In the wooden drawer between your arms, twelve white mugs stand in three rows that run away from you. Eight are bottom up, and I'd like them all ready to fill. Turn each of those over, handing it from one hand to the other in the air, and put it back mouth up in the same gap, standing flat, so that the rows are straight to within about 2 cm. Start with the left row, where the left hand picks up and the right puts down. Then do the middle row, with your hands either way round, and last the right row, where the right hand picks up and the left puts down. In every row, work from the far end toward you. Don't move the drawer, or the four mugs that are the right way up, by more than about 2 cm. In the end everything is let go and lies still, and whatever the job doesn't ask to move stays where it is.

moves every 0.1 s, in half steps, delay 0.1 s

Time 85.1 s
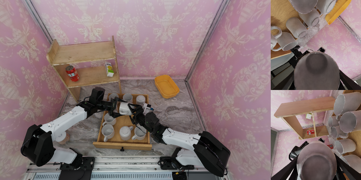C551 R488660350430513570499598481076 L486663350590542511520438576078

L500500503500500500486
R500498500500500503519
R502498499501500502519
R513508490496496498515 L493502498498502501490
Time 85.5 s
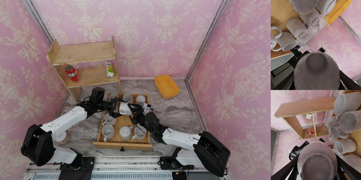C551 R489659350430511570498598482093 L486665350589543511520439576078

R525524481491494492500 L486500491498504501490
R551530474492494489500 L475494497502504503490
R575538476492498486500 L464490502506504505490
R577542479492500483500 L459496509515504514490
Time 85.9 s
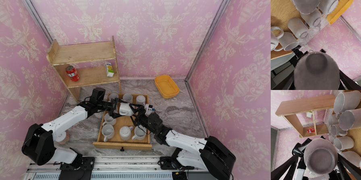C551 R493658347427512568498598481094 L485665350589544509522439576078

R566550478490500477500 L462496509524508522490
R541564471486496468500 L480486500537518525490
R529570473483494460500 L490482497543524527490
R520576467480492457500 L494486495543528530490
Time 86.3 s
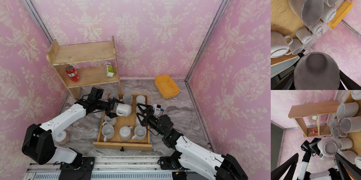C551 R503653343428508569498599487094 L480668351584554512531436570078

R518578464481490455500 L494490495543528533490
R515574464481492455500 L495492494543530533490
R516572465482494453500 L495492494543528533490
R515572464481494452500 L495490496541528534490
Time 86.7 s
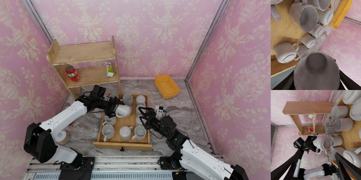C551 R505655338427518566511598486094 L479669351575565513550432553078

R514572462481494449500 L497488500542528536490
R517570462481494449500 L497488502542528536490
R519570463483494448500 L497488502542528536490
R522570463483494448500 L495488504542528536490
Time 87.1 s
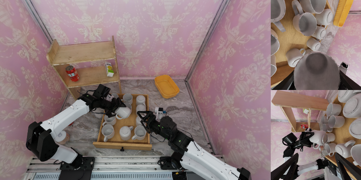C551 R505657332427530562526595485094 L479670351563576516569436533078

R524570462485494446500 L496488505542526536490
R524572462485494446500 L498486507542526536490
R524574462483496445500 L497484510542526536490
R527570462485496444500 L497484512541526534490
